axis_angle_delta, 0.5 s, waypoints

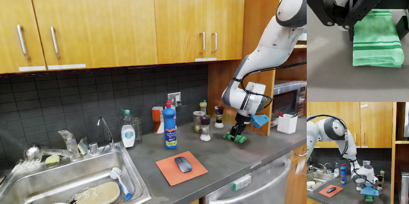R 550 -175 9, 28 6 -96, 23 -97 0, 62. Camera -21 575 441, 90 -38 -21, -40 -91 -8

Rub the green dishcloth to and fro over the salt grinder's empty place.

position: -4.7 -0.8 -0.1; rotation: 0.11 0.98 0.13 1.0; gripper: 2.2
